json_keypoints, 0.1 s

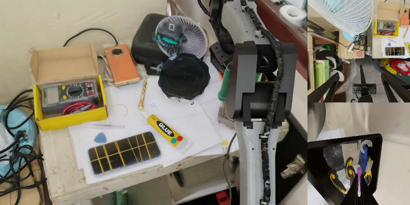R 497 -425 54, 9 -46 -88, 2 -88 47, 7. L 278 250 289, 44 0 -90, 2 -100 1, 93. Camera -40 1 688, 58 -19 -79, -30 -95 1
{"right": {"points": [485.4, -369.3, 159.8, 496.4, -412.9, 47.7, 496.9, -436.9, 60.4]}, "left": {"points": [225.1, 250.5, 396.5, 279.2, 193.7, 289.5, 277.3, 306.9, 288.3]}}

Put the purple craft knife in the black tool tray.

{"right": {"points": [485.4, -369.4, 159.8, 496.2, -407.0, 44.6, 497.0, -443.0, 63.5]}}
